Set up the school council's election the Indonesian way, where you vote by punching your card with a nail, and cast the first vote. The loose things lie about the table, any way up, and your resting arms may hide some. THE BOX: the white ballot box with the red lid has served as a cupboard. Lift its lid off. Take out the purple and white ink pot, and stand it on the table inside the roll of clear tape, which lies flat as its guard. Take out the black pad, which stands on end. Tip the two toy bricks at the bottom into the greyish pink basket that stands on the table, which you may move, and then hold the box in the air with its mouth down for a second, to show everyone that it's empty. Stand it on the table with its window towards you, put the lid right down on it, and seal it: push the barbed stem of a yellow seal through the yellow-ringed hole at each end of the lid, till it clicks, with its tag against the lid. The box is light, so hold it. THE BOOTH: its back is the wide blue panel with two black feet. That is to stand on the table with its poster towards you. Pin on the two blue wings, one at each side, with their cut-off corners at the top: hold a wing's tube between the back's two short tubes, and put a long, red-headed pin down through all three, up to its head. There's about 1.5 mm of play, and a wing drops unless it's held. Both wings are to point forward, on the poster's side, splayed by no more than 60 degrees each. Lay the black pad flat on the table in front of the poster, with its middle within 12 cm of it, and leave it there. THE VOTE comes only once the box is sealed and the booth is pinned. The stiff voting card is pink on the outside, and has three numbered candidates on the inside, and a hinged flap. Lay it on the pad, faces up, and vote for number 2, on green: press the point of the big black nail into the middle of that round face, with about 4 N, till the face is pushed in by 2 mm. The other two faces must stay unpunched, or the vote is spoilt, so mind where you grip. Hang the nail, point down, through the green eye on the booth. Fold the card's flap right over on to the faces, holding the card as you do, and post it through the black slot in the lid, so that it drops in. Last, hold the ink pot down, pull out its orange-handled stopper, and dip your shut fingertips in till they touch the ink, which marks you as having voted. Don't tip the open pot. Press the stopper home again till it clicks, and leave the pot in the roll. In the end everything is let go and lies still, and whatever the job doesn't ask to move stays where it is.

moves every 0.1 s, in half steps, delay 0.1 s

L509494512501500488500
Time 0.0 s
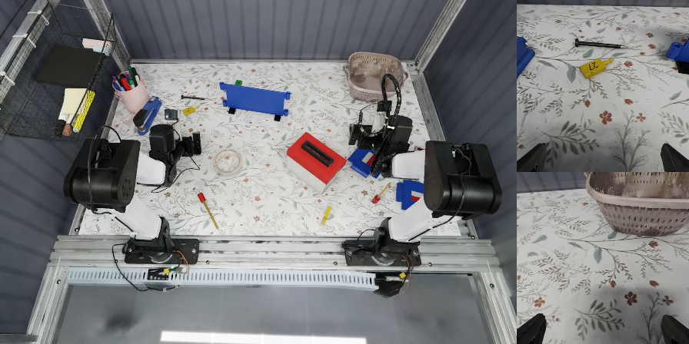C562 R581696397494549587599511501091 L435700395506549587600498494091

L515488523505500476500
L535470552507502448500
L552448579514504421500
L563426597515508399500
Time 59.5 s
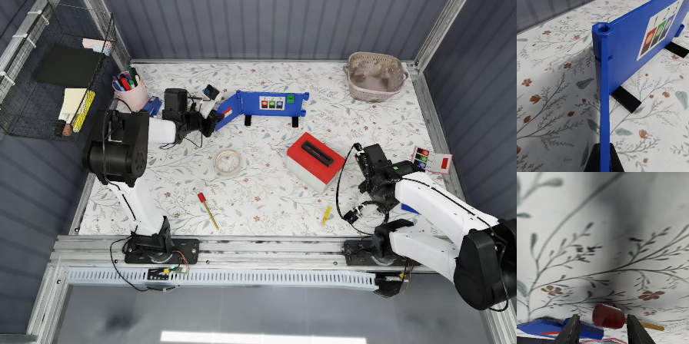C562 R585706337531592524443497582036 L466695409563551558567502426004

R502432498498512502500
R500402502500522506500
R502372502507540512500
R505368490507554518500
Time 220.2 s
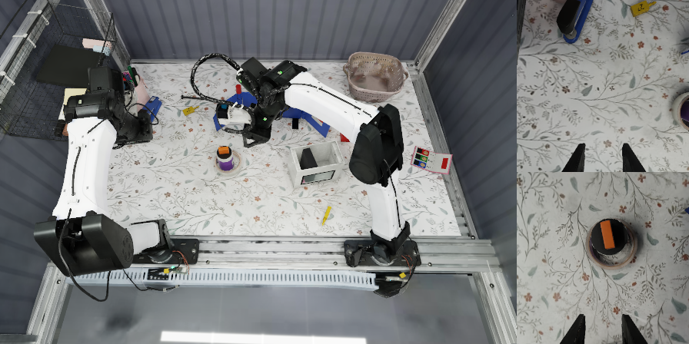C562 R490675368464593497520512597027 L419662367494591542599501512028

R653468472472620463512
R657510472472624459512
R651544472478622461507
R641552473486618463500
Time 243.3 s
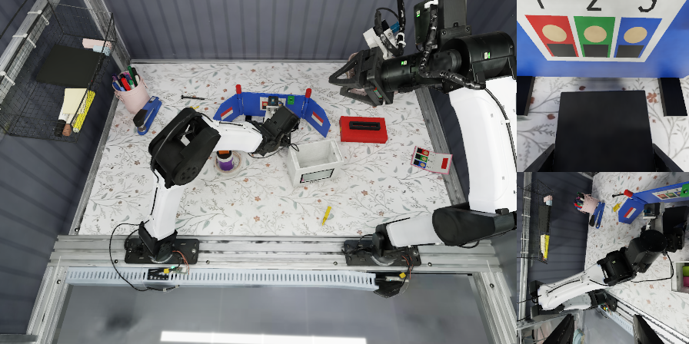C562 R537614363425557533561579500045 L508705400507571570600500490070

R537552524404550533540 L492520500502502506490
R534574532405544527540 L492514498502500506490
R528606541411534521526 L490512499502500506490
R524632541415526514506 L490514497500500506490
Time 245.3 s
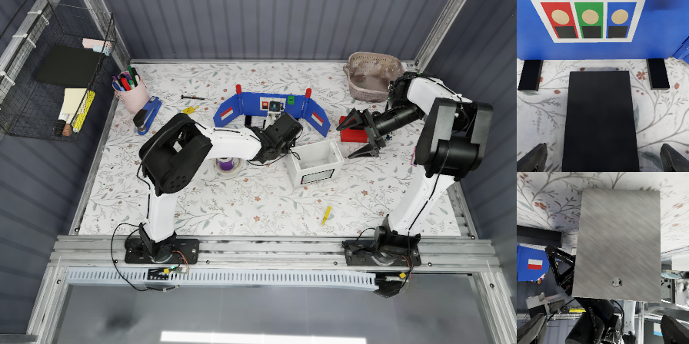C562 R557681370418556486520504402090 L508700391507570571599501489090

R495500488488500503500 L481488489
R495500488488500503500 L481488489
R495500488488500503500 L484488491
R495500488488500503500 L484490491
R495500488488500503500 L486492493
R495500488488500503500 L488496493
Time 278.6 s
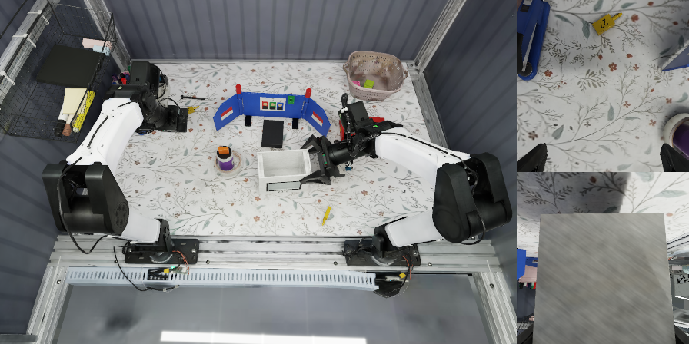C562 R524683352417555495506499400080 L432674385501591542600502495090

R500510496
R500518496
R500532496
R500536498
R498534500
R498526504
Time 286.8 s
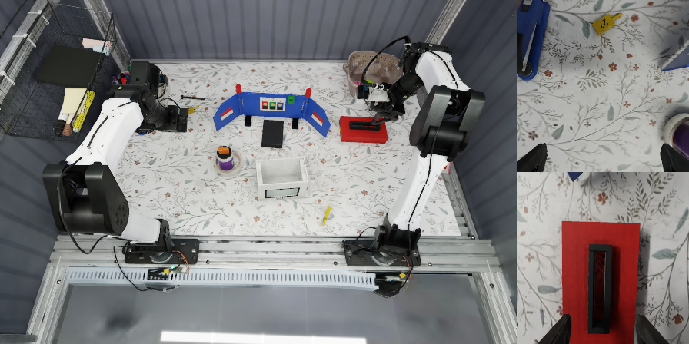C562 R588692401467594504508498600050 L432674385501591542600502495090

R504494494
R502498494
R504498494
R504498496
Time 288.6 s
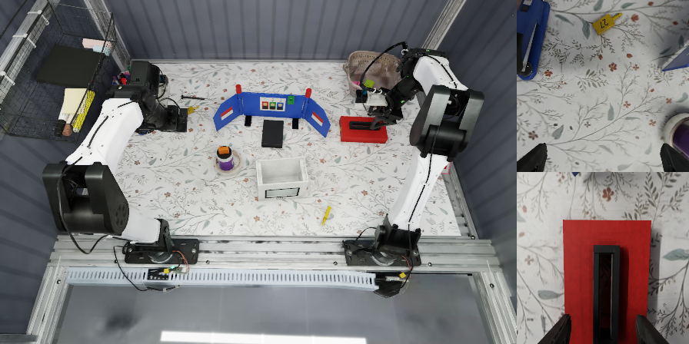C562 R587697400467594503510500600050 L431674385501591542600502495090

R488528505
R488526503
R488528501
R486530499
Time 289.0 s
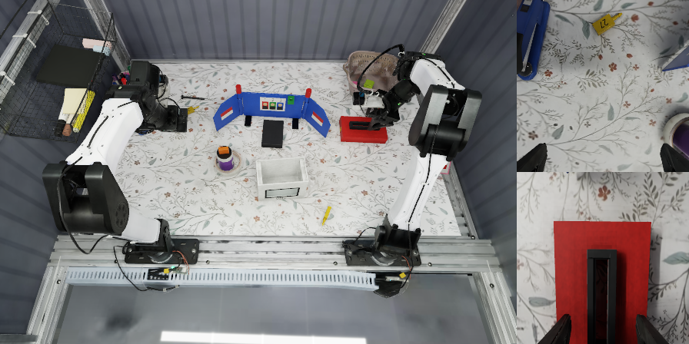C562 R586699400467594504510499600050 L431674385501591542600502495090

R488530501
R488528499
R490522501
R490516499
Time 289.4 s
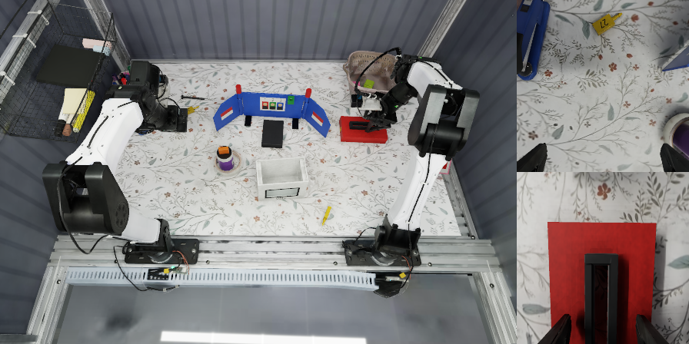C562 R586702400467594504510499600050 L431674385501591542600502495090

R492512498
R492512496
R492512496
R492512496
R492512496
R492512494
R490512497
R492512496
R492512496
R492512496
R492512496
R492512494
R492510494
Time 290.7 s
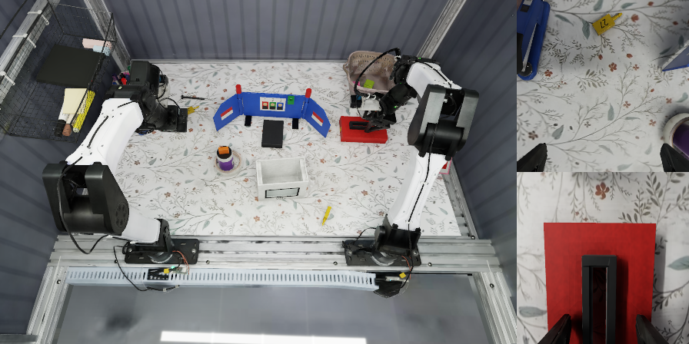C562 R585703401467594504510499599050 L431674385501591542600502495090

R494506496
R498504498
R498504498
R496504500
R498504498
R498504500
R496504498
R496504498
R498504498
R496504498
R496504500500500500460
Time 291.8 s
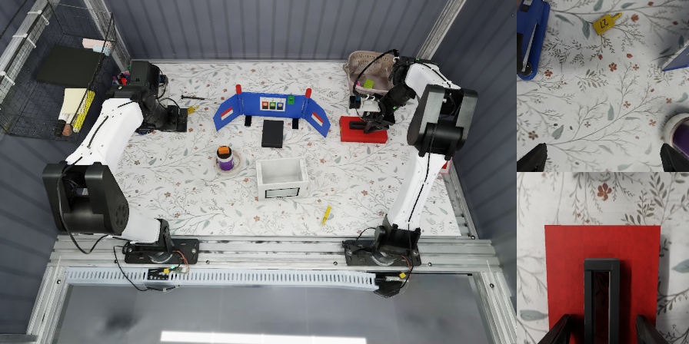C562 R585703400467594504510500599050 L431674385501591542600502495090

R498504500500500500460
R498504500500500500469
R498504502502500500478
R498504502502500500478
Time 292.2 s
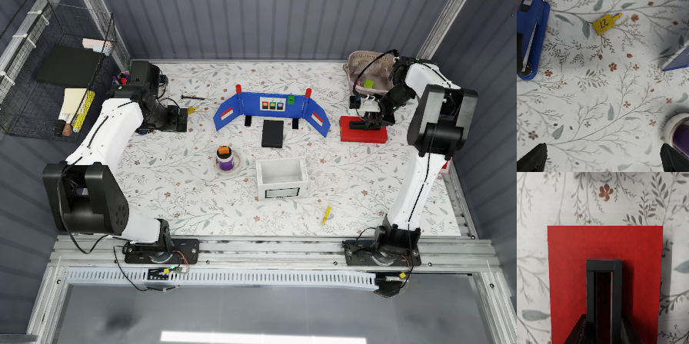C562 R585703400467594503510500599023 L431674385501591542600502495090

R498504502500500500478
R498494502
R498482502
R498454502
R498426502
R498424500
R496434494
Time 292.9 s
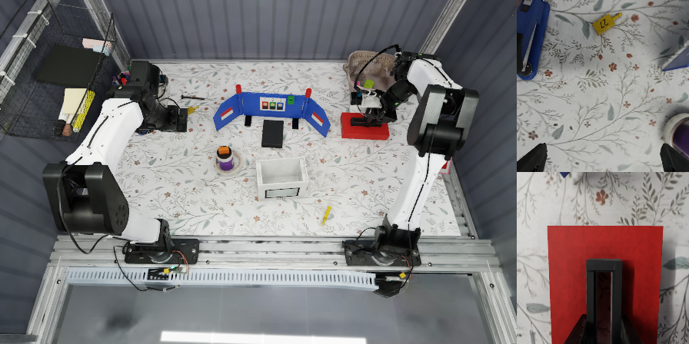C562 R585698401467594504510499599023 L431674385501591542600502495090

R487426481502500502490
R483406479506502502490
R471360475518504501490
R463318474528506501490
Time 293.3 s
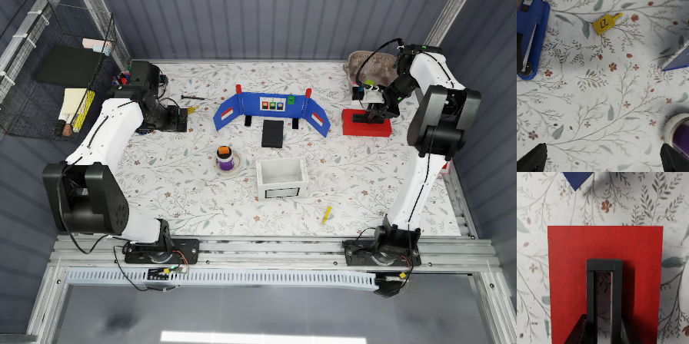C562 R584692400467594502511501599023 L431674385501591542600502495090

R450306465532504502490
R440318453528504505490
R423358436520502507490
R408390425514500509490
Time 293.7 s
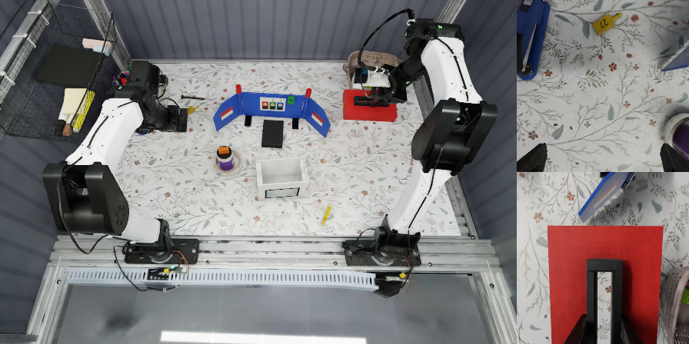C562 R577667396469594517511486598023 L431674385501591542600502495090

R393422411509496512490
R385444402505496512490
R377464398503494512490
R373472400505494512490
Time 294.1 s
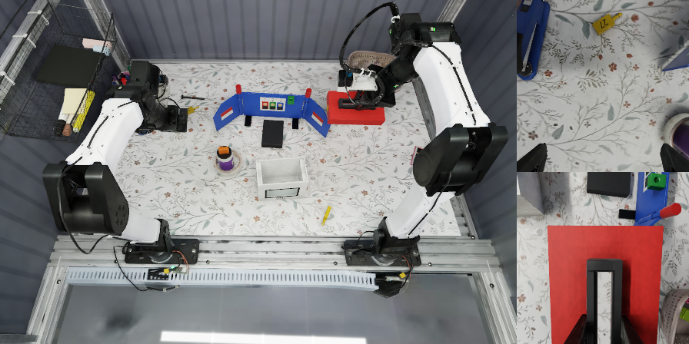C562 R560657381466592517506484598023 L431674385501591542600502495090

R375476404507496512490
R377476412509498512490
R380480416511500511490
R378486418511500511490
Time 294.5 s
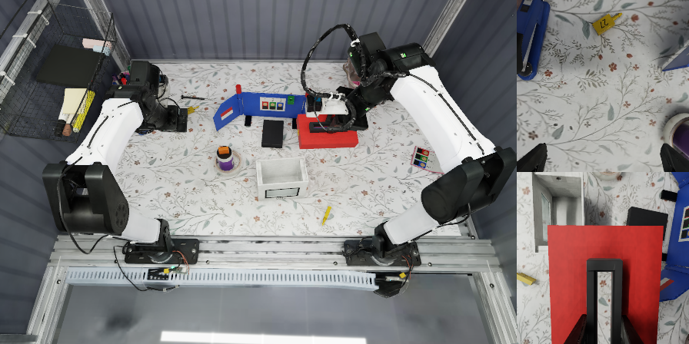C562 R539657362462592511497486599023 L431674385501591542600502495090

R388500426511504511490
R397510437513506513490
R424514464515510513490
R441508485515512515490
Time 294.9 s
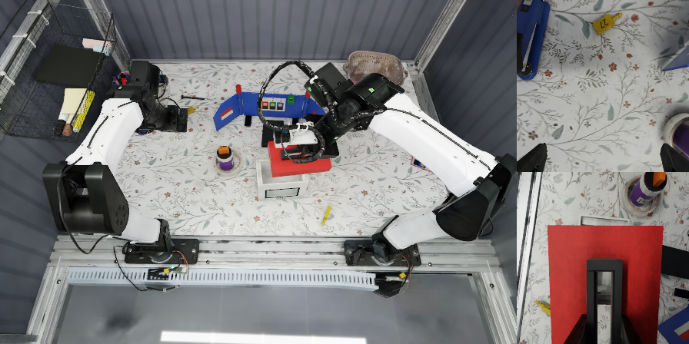C562 R521661346461592508489487599023 L431674385501591542600502495090

R464490508515514515490
R477478517515512515490
R485470517515508515490
R491472512513504513490
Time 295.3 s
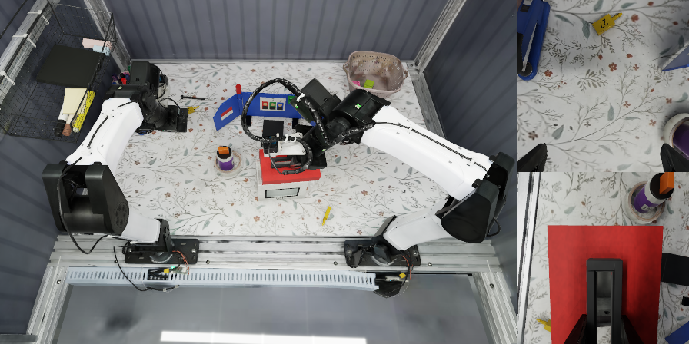C562 R516665344460591511494485599023 L431674385501591542600502495090

R492474508511502511490
R492474506511502511490
R492474506511502511490
R492474506511502511490
R494474506510502509490
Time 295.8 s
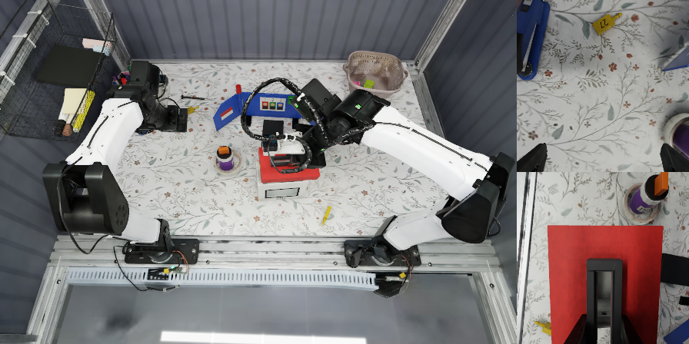C562 R516664345460591512495484599023 L431674385501591542600502495090

R494476504510502509490
R494478504509500510490
R494484504506500508490
R494486504506500508490
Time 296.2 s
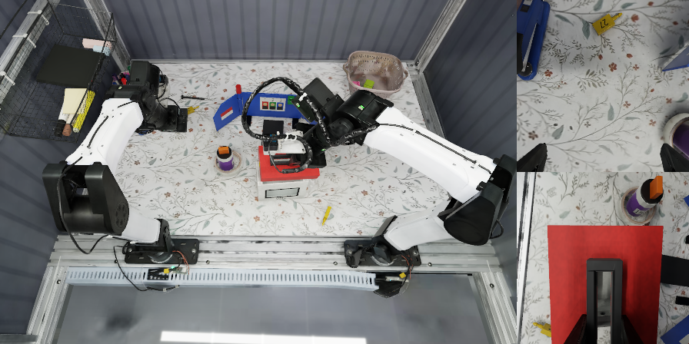C562 R515663345458590514496483598023 L431674385501591542600502495090

R496486504506500508490
R496486504506500506490
R496484504506500508490
R494484504506500508490
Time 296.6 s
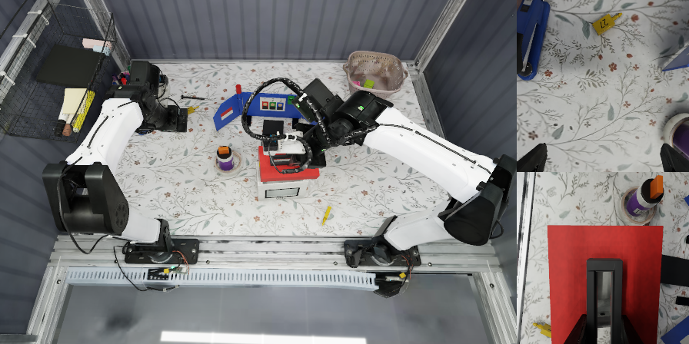C562 R515663345458590514496482598023 L431674385501591542600502495090

R494482504506500508490
R496484504506500506490
R496484504506500506490
R496484504506500506490
R496484504506500508490
R496484504506500508490
R496484504504500506490
R496488504504500504490
R496490504
R496490504
R496494504
R496498502
R496506502
R498516502
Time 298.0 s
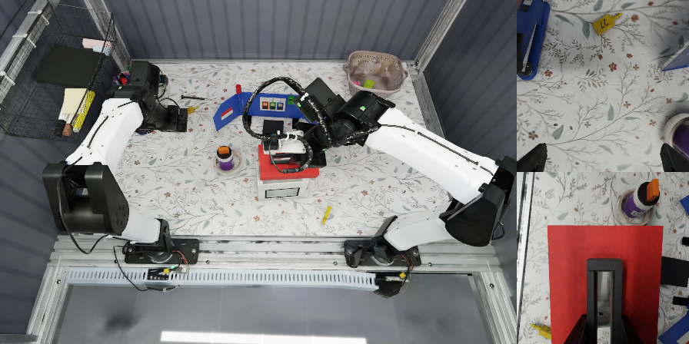C562 R515663345457589515496481598023 L431674385501591542600502495090

R500522502
R500522502504502504490
R498520504504502506490
R496518506504502506490
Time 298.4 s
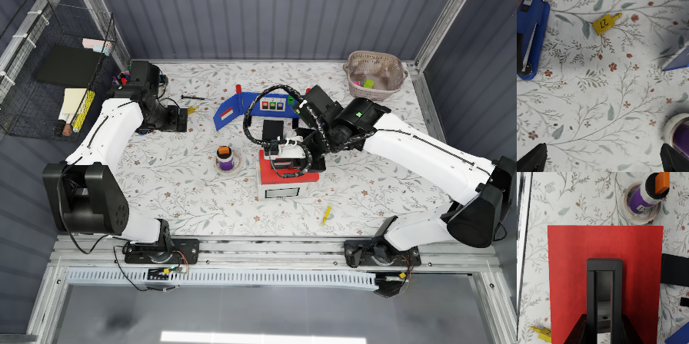C562 R516668344458590515496482598023 L431674385501591542600502495090

R494512506504502506490
R494508508504502506490
R494506506504502506490
R496506506504502506490
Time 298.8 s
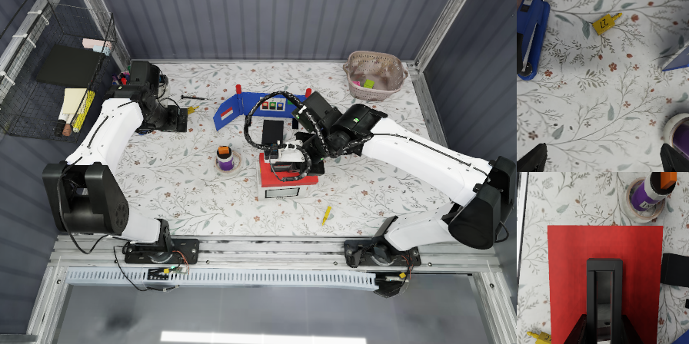C562 R516671345458590515496482598023 L431674385501591542600502495090

R496508506504502506490
R496508506504500506490
R496506508504500504490
R494504508
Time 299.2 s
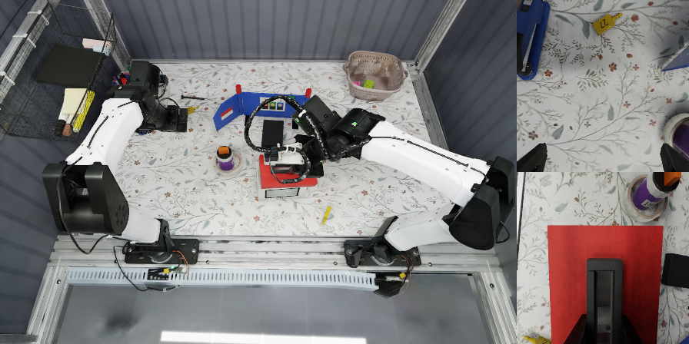C562 R516674345458589515496482598023 L431674385501591542600502495090

R491500512
R489500515
R487500517
R483502519
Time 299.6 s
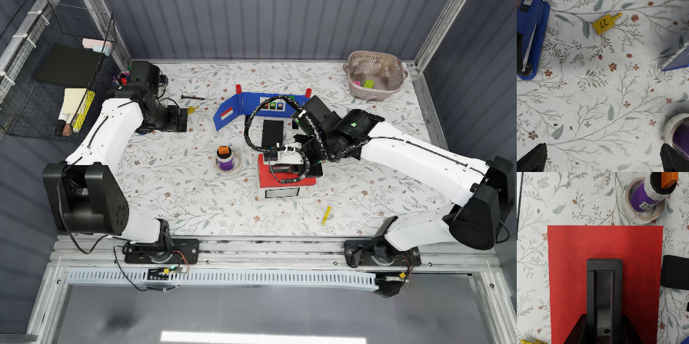C562 R515674345457589516496481598023 L431674385501591542600502495090

R481500521500500502490
R479494523500500502490
R481492523496502500490
R483492521490502497490
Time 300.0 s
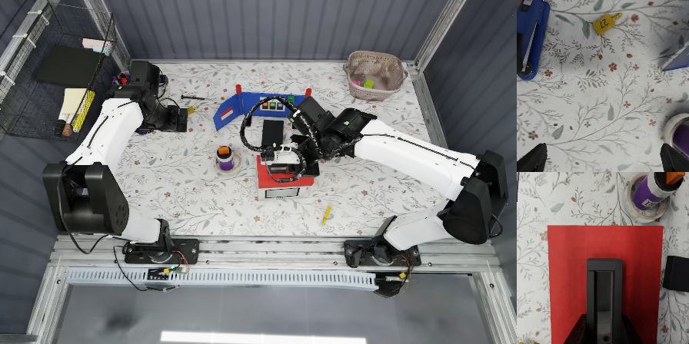C562 R514676347459590514496483598023 L431674385501591542600502495090

R489498515484502493490
R493504510480502491490
R496506508478502491490
R498506506476502491490
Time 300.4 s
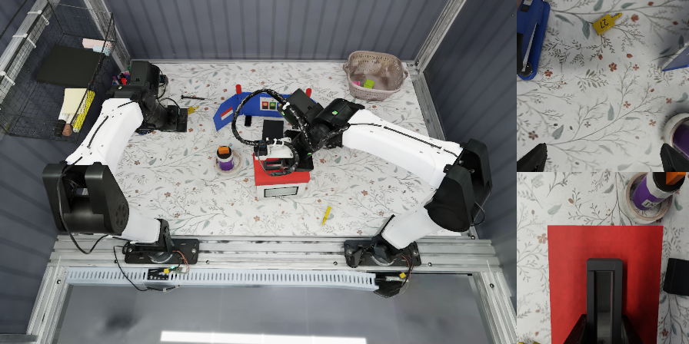C562 R511676349463592509496489599023 L431674385501591542600502495090

R502508502480502493490
R504510498482500495490
R508512492488500497490
R508512492490500499490
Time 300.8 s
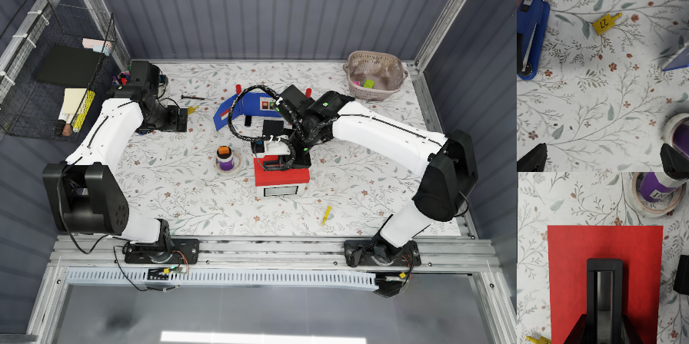C562 R511678350467594502497497600023 L431674385501591542600502495090

R506516492492500500490
R508522492492498500490
R508522492492500500490
R506522494494500500490
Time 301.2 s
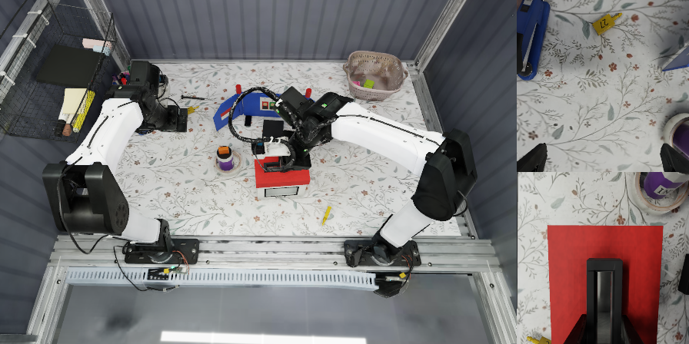C562 R512680349468595501497498600023 L431674385501591542600502495090

R502520496
R502518496
R502514498
R502516498
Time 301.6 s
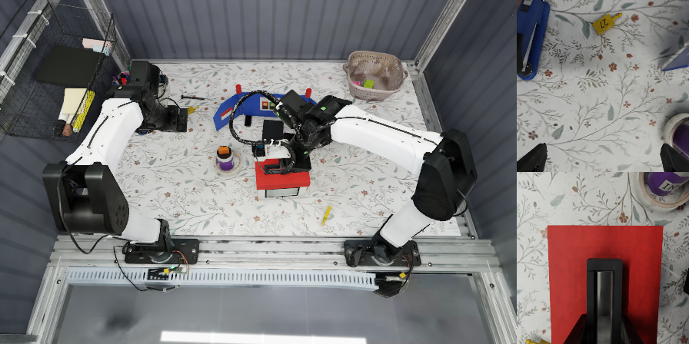C562 R512682349468595500497499600023 L431674385501591542600502495090

R504514498
R504514498
R506514498
R506514498
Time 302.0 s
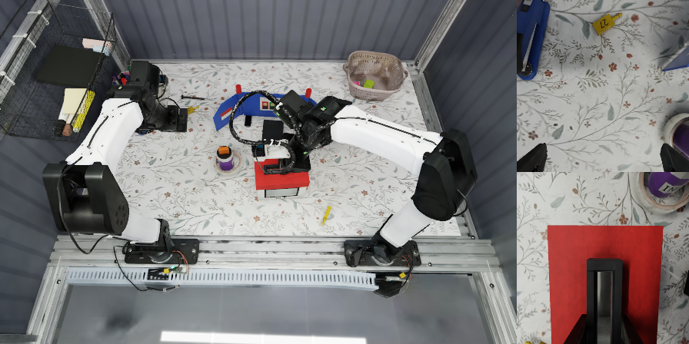C562 R512682349467594500497499600023 L431674385501591542600502495090

R506514498
R506514498
R506514498
R506514498
R502508500 L503502520496512502500
R498504504 L504504540492526504500
R498504504496500498527 L506516586486556509500
R498504504496500498527 L506530616483580511500
R502492504496500498523 L505556632484600509500
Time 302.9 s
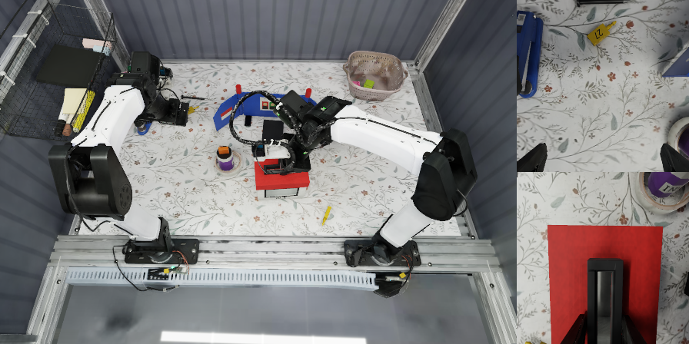C562 R511682349467594500497499600038 L431675394503592539598504481090

R508482500 L505576628484612505500
R516456501 L504594608488614501460
R524432503 L505602596494612496460
R522434503 L507590558496592492471
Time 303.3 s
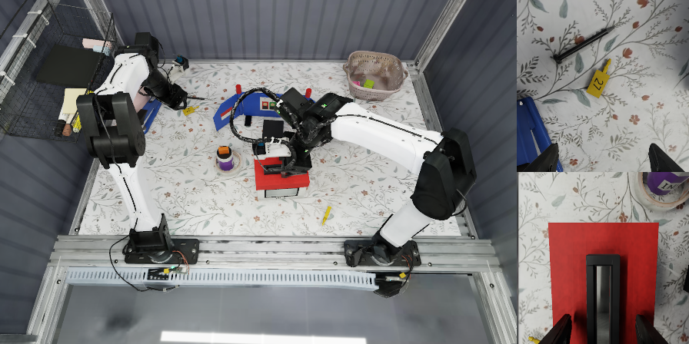C562 R513680350468595499498500600049 L429687419516595528578505438061

R520446495 L510570534497574490491
R539448510492510498500 L512538505497548490495
R558438533486522497500 L514514495498530492500
R576432544478548497500 L513506489498516492500
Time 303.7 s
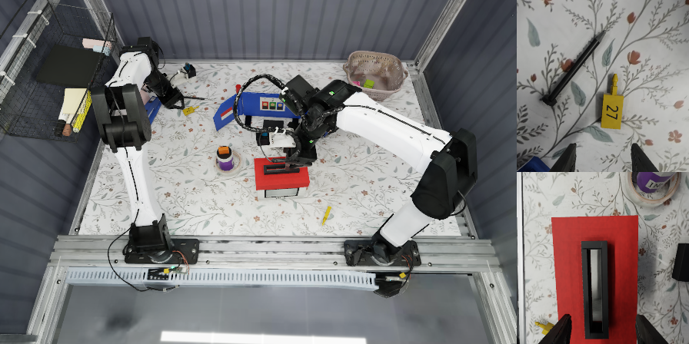C562 R516673352469595500502501600049 L428698427525595521554504416042

R586444534468564494500 L514506491496510492500
R588472495456586492500 L512508491496506492500
R585486472449604491500 L512508491494506492500
R576492454450616493480 L510508491494504492500
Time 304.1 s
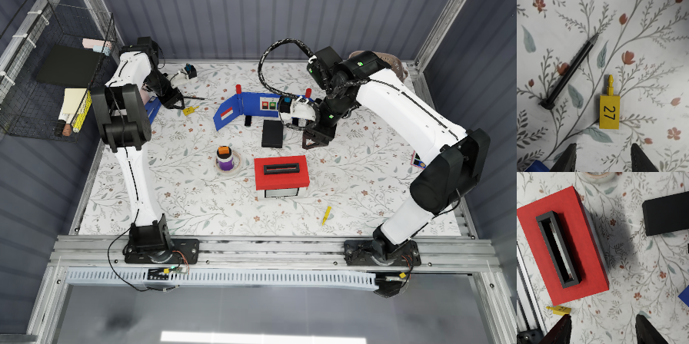C562 R529665361471596501536510593049 L429697426526594520551505414042

R571490446452624492480 L510508491494504492500
R569492440454630492489 L510512491494504492500
R565494443456634492500 L510512491494504492500
R557510441455632490500 L510512491494502492500
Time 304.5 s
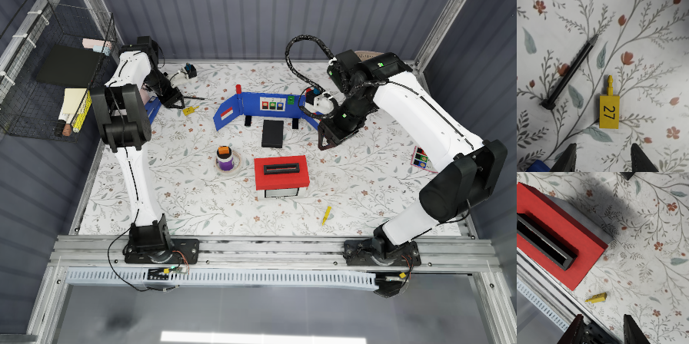C562 R539664356473596497582524552030 L429697426526594521550505414042

R551522441457628488500 L510512491494502494500
R537546442457610486500 L510514491494502494500
R525564447459596484500 L510514491494502492500
R508592452461576484500 L510512491494502492500
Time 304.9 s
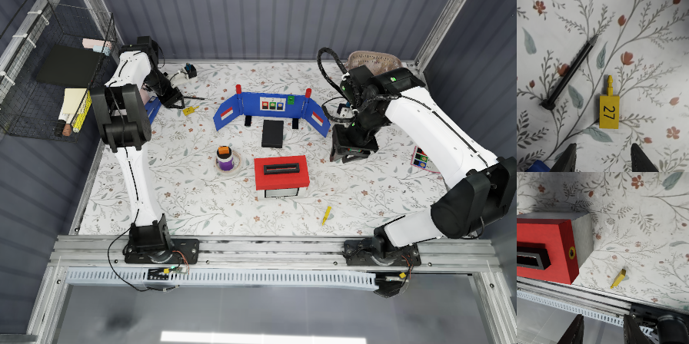C562 R547670347476597490597523493030 L429697426526594521550505414042

R494610456465560484500 L510512491494502494500
R489618450469546484500 L510512491494502494500
R487618447471536485500 L510514491494502492500
R490594456479528489500 L510514491494502492500
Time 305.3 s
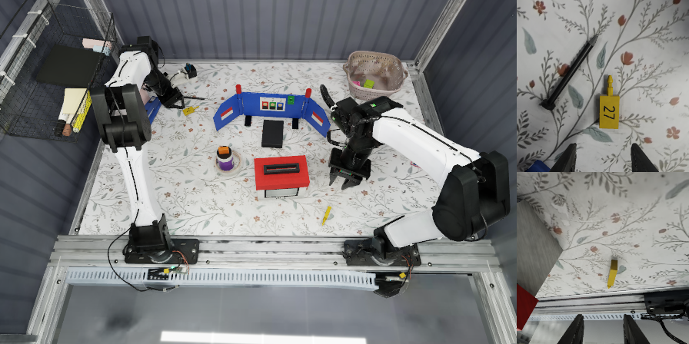C562 R548688337482595476592508462030 L429697426526594521550505414042

R492568466486522493500 L510512491494502494500
R489532489494514496500 L510512491494502494500
R492514496498510498500 L510514491494502492500
R494504500 L510514491494502492500
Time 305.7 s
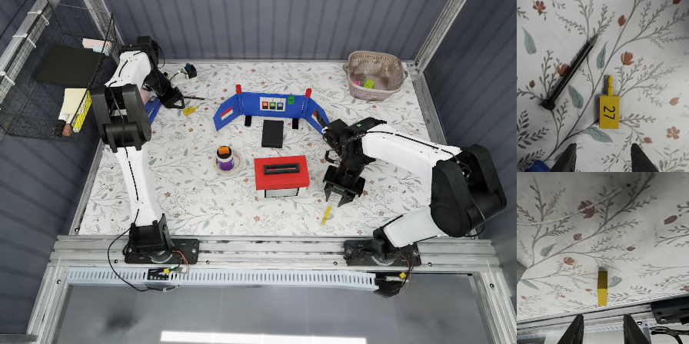C562 R547699332484594471588501453030 L429697426526594521550505414042

R500502496 L510512491494502494500
R502500492 L510512491494502494500
R501500490494500498500 L510512491494502494500
R503500490494500498500 L510512491494502492500
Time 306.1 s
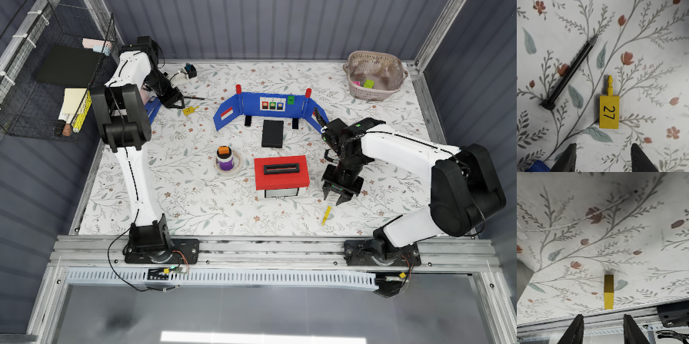C562 R547700333483595472587502451030 L429697426526594520550505414042

R503500490494500498500 L510512491494502492500
R503500490494500498500 L508512492494502494500
R503500490494500498500 L508512492494502494500
R503500490494500498500 L508514492494502494500
R503500490494500498500 L506512492494502494500
R503500490494500498500 L506512494494502494500
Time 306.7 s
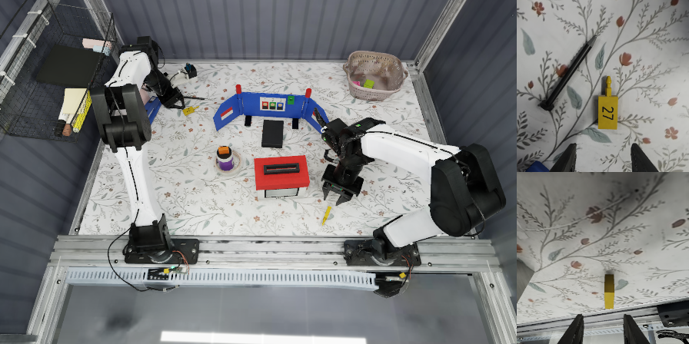C562 R546700333482594472587502451030 L429697426527594520550504413042

R503500490 L508512494494502494500
R504500492 L506512494496502494500
R504498494 L506512494496502494500
R504500494 L506514494496502494500
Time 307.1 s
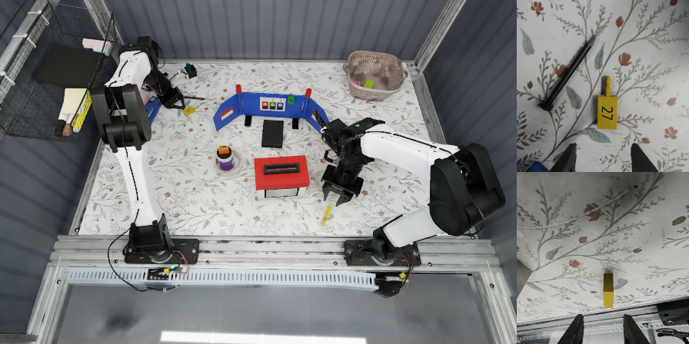C562 R546700332482594471587501451030 L429697426527594520550504413042

R504500494 L506514494496502496500
R504500494 L506514494496502496500
R504500496 L506514494496502496500
R504500496 L506514494496502496500
R504498496 L506512494496502496500
R504498496 L506514494496502496500
R502498496 L504512494496502496500
L504514494496502496500
L504514494496502496500
R500508494 L504516494494500496500
